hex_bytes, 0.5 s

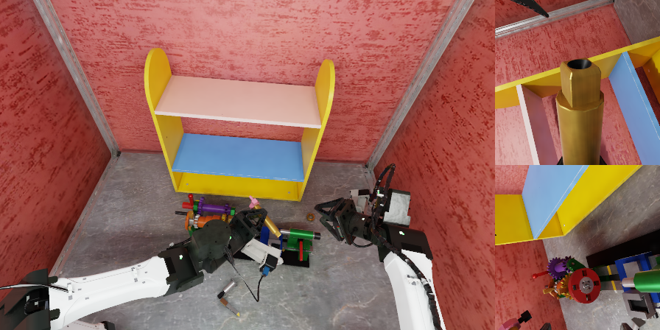R 219 610 365, -59 54 60, 45 84 -31, 44. L 54 588 346, 68 17 72, -28 96 4, 18. Camera 882, 2 75 66, 100 -3 0

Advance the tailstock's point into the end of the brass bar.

905ADC85A8E066EBCB8768679F38E45784AC654FFF
